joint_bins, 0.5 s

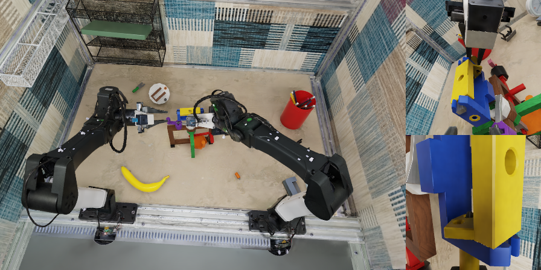R joints 44 81 64 -25 11 -63, 320 -46 205, 65 36 -67, 70 5 71, 12. L joints -6 74 41 5 71 67, 284 117 232, 20 -97 -16, -78 -6 -62, 24. Camera -184 -28 946, 49 1 -87, 6 -100 2

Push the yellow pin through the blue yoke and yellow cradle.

129 128 127 130 128 129 92 128 128 128 128 128 128 68
